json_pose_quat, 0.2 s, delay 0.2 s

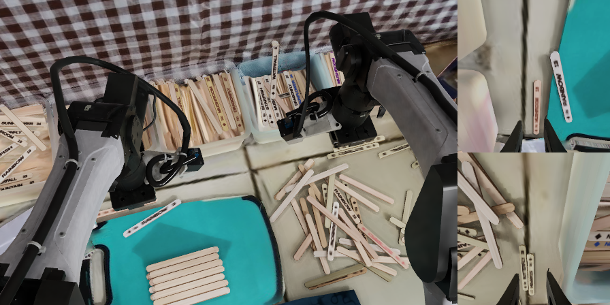R 463 -265 60, 6 1 -100, 100 3 6, 26. L 439 92 59, 6 1 -100, -100 -7 -6, 20. Camera 147 6 758, 42 -10 -90, -22 -97 1
{"right": {"position": [0.463, -0.265, 0.060], "rotation": [0.015, 0.698, 0.716, 0.024], "gripper": 0.026}, "left": {"position": [0.439, 0.092, 0.059], "rotation": [0.022, -0.731, 0.682, -0.018], "gripper": 0.020}}

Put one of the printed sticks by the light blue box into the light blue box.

{"right": {"position": [0.449, -0.263, 0.030], "rotation": [-0.006, 0.688, 0.726, -0.005]}, "left": {"position": [0.444, 0.102, 0.045], "rotation": [0.015, -0.721, 0.692, -0.005], "gripper": 0.024}}
